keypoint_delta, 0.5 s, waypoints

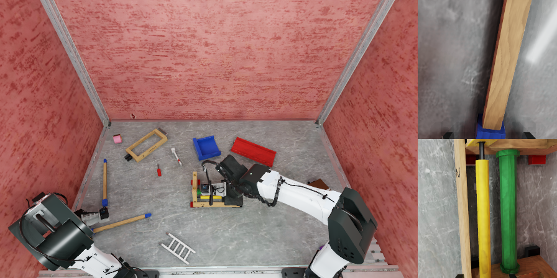R 70 775 368, -26 93 25, 0 -26 96, 32. L -444 870 257, 11 99 3, 46 -2 -89, 48. Camera 885, 1 77 64, 100 -1 0

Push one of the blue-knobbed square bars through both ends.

R500500500500501495500499504 L500500500482501538520499465
